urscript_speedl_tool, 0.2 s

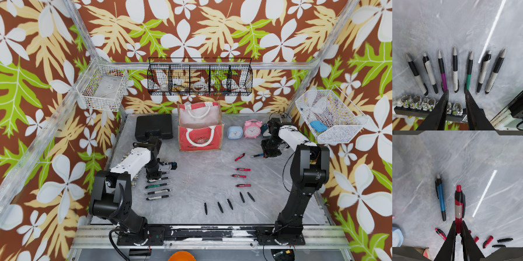R 391 840 486, 0 100 -1, 23 -1 -97, 10. L -206 836 366, 0 100 -1, 19 -1 -98, 25. Camera 901, 0 78 62, 100 0 0

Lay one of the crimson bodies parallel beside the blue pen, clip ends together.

speedl(in_tool([0.005, -0.001, 0.052, -0.01, 0.00, -0.02]), a=5) # right
rq_move(254) # right
speedl(in_tool([0.000, 0.000, 0.000, 0.00, 0.00, 0.00]), a=5) # left
rq_move(188) # left
